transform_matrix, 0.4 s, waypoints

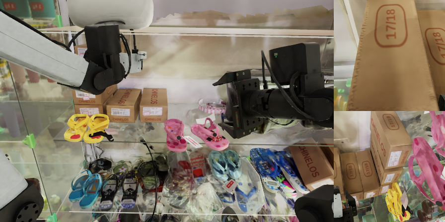R 243 -127 143, 79 51 -33, -28 -18 -95, 97. L 404 196 227, 94 34 3, 2 3 -100, 82. Camera -245 8 336, 92 0 -40, 1 -100 2
right matrix: 0.544 -0.276 0.793 0.243 -0.839 -0.175 0.515 -0.127 -0.003 -0.945 -0.327 0.143; gripper: 0.097
left matrix: 0.346 0.024 0.938 0.404 -0.938 0.028 0.345 0.196 -0.019 -0.999 0.032 0.227; gripper: 0.082

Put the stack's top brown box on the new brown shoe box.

right matrix: 0.545 -0.275 0.792 0.243 -0.839 -0.174 0.516 -0.126 -0.004 -0.945 -0.326 0.143; gripper: 0.098
left matrix: 0.344 0.016 0.939 0.410 -0.939 0.022 0.344 0.198 -0.015 -1.000 0.023 0.221; gripper: 0.055
